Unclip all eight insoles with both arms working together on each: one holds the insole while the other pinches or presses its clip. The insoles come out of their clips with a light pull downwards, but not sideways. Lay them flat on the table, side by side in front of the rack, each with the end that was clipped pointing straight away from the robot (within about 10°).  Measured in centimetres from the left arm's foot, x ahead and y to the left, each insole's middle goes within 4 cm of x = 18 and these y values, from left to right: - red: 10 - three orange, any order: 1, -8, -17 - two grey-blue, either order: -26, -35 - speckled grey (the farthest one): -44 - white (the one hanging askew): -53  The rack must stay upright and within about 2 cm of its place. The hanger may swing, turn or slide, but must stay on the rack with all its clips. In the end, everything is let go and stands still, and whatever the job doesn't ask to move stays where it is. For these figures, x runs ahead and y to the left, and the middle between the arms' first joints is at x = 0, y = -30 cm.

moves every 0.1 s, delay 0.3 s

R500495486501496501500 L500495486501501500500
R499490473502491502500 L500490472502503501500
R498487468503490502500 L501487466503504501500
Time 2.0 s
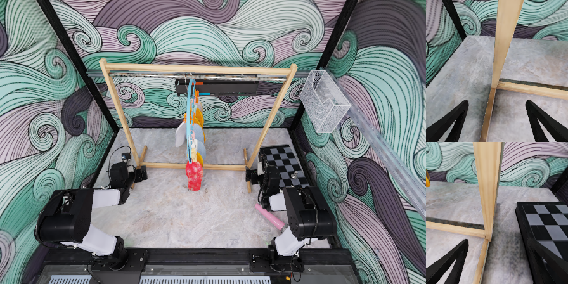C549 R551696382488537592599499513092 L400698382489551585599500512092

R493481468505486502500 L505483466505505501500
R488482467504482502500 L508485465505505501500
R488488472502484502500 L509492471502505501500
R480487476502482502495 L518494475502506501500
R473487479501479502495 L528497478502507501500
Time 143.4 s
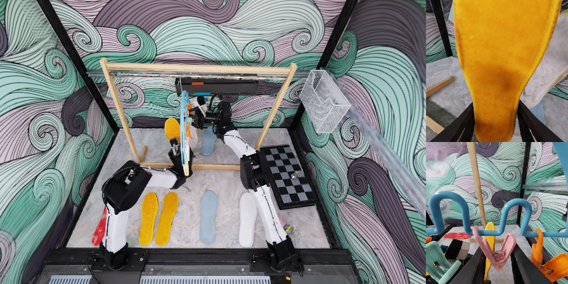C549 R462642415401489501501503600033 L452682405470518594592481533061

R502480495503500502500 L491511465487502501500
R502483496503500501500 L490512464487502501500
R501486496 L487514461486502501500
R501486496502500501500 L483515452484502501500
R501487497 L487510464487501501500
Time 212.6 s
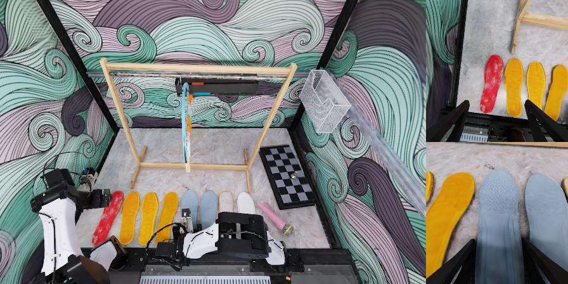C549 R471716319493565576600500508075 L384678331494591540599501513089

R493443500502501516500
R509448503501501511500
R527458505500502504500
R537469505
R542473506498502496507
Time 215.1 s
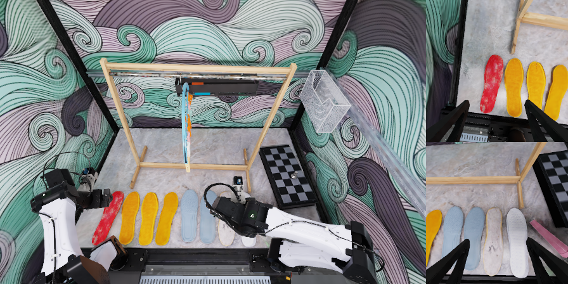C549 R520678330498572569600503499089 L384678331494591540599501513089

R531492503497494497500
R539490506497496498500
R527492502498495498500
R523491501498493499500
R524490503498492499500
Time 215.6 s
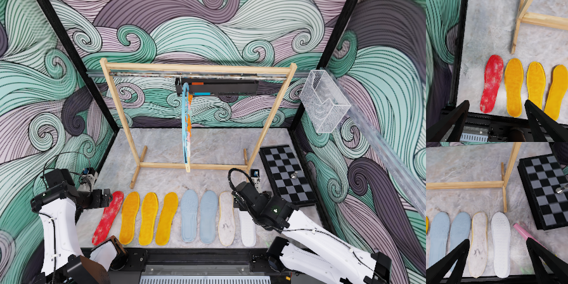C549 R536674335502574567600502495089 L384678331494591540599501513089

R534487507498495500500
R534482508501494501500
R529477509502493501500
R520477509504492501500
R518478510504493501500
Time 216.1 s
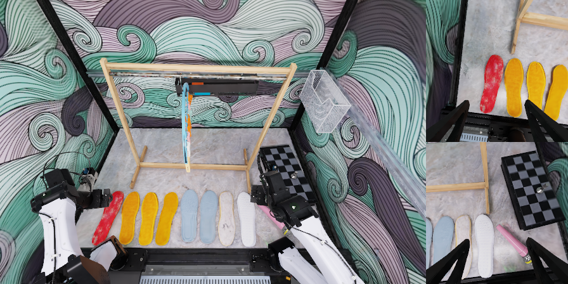C549 R553673337507578562599500489089 L384678331494591540599501513090

R517482509504495501500
R517482509505497501500
R509482507506497500500
R506480508507497500500
R506480508507498500500
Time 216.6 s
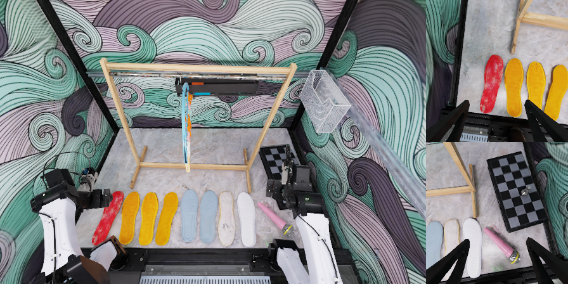C549 R568671340510580559599500485089 L384678331494591540599501513090

R508480508507500500500
R507481508507500499500
R506481508508500499500
R506480508508500499500
R507480508508500499500
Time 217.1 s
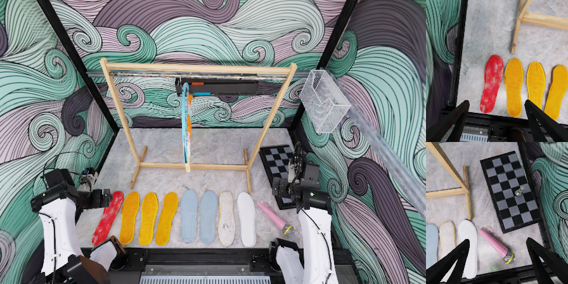C549 R572670341510581558599500483089 L384678331494591540599501513090

R506480508508500499500
R503481508508499499500
R500481507508499499500
R499481507508498499500
R499481506508498499500
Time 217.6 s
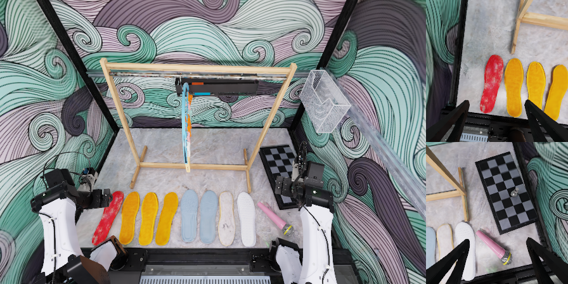C549 R575670341512581558598500480089 L384678331494591540599501513090

R499481506508498499500
R498481506507498499500
R498481506507499499500
R498481506507499499500
R498483505507499499500
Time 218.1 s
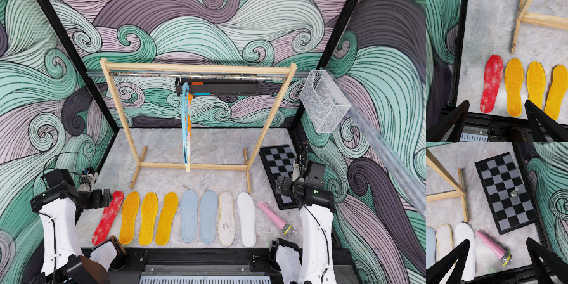C549 R576670341512580558598500480089 L384678331494591540599501513090

R498483505507499499500
R498483505507499499500
R498483505507499499500
R499483505507499499500
R499483505507499499500
R499485505506499499500
R498487504505499499500
R498488504505499499500
R498488504505499499500
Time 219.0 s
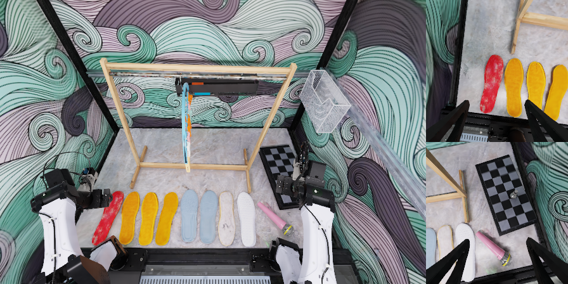C549 R576669342512580559598500480089 L384678331494591540599501513090

R499488504505499499500
R499488504505499499500
R499488503505499499500
R499488503505499499500
R499488503505499499500
R498489504505499499500
R498489504505499499500
R499490503504499500500
R499490503504499500500
R498490503504499500500
R498492502503499499500
R498492502503499499500
R499492502503500499500
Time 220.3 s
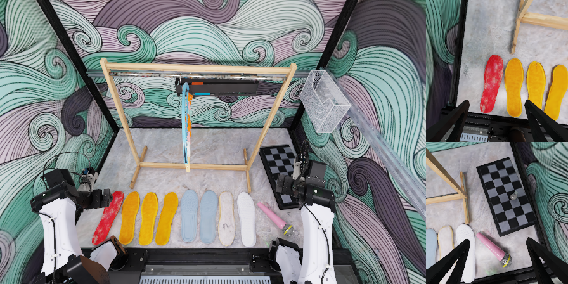C549 R576668343511579560598501481089 L384678331494591540599501513090

R499492502503500499500
R499492502503500499500
R500492502503500499500
R500492502503500499500
R500493501
R500494501
R500494501
R500494501
R500494501
R500494501
R500495501
R500497501
hold
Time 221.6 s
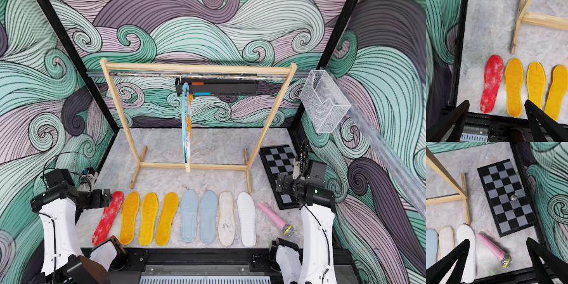C549 R576667343512578561598500481089 L384678331494591540599501513090

hold
hold
hold
hold
hold
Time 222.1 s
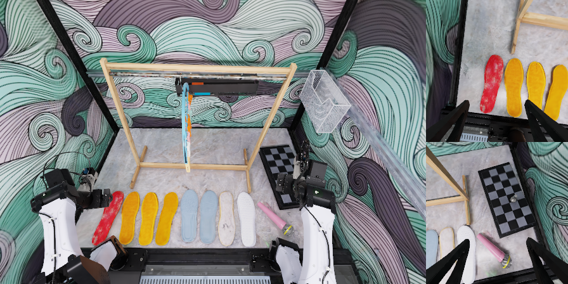C549 R575666343512577562598500481089 L384678331494591540599501513090

hold
hold
hold
hold
hold
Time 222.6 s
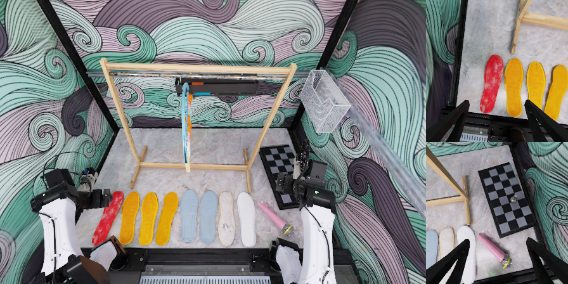C549 R575666343512577563598500481089 L384678331494591540599501513090

hold
hold
hold
hold
hold
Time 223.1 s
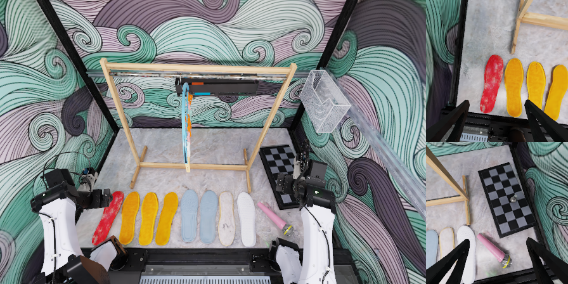C549 R575666343512577563598500481089 L384678331494591540599501513090

done
